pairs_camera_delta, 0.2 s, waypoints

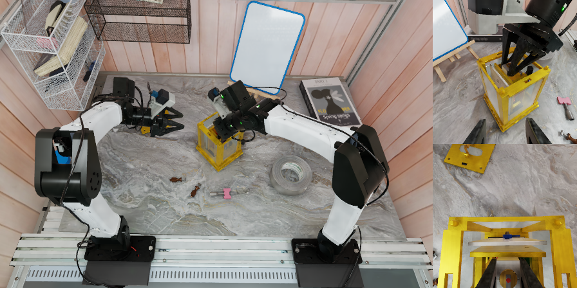R 12 -60 851, -41 5 91, 77 -53 37, 20. L -114 -73 811, 92 7 38, 15 84 -52, 39. Camera 839, 2 -54 -84

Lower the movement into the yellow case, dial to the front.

R: position x=+2 y=-3 z=-6 rotation rx=-0.7 ry=+0.8 rz=-0.3 grip=-20 | L: position x=+0 y=+0 z=+0 grip=+1
